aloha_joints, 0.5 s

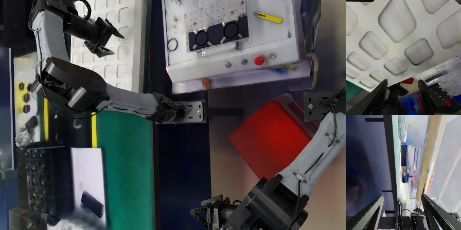R joints 142 144 62 82 51 -90, -319 165 49, -2 100 -1, -1 1 100, 76. L joints 32 98 86 -83 -2 -14, 244 407 161, -8 -1 -100, 71 -70 -5, 64. Camera -16 -183 739, 1 54 -84, -3 -84 -54
[0.554, 1.716, 1.507, -1.444, -0.034, -0.248, 0.69, 2.480, 2.521, 1.084, 1.427, 0.891, -1.579, 0.83]

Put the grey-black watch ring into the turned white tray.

[0.170, 1.523, 1.067, -1.134, 0.005, -0.063, 0.70, 2.480, 2.521, 1.084, 1.427, 0.891, -1.579, 0.82]
